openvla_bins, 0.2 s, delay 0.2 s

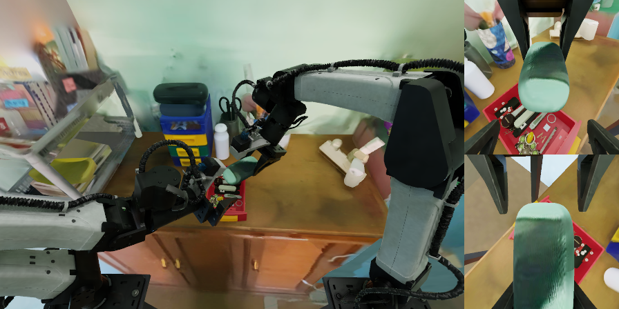R 46 31 545, -47 78 42, -61 -63 48, 46. L -28 83 520, 70 -19 69, 62 63 -47, 92. Camera 564, -1 -70 -72

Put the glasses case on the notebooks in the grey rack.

128 128 128 128 128 128 3 130 127 129 128 129 127 252
